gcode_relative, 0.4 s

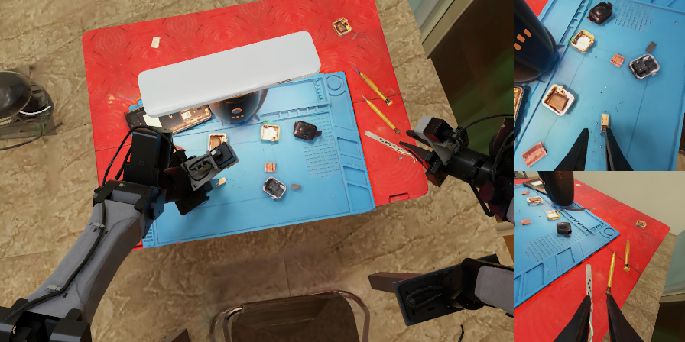R 291 -312 46, 71 48 -52, 62 -77 14, 22. L 324 78 35, 15 -56 -81, -97 -22 -3, 22. Camera 140 37 817, 22 -6 -97, -27 -96 0

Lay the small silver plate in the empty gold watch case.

T1 G91 G1 X0.0 Y0.0 Z0.0 A0.0 B0.0 C0.0 S22.2
T2 G91 G1 X-0.1 Y-0.4 Z0.7 A-0.2 B-0.1 C-0.1 S23.5
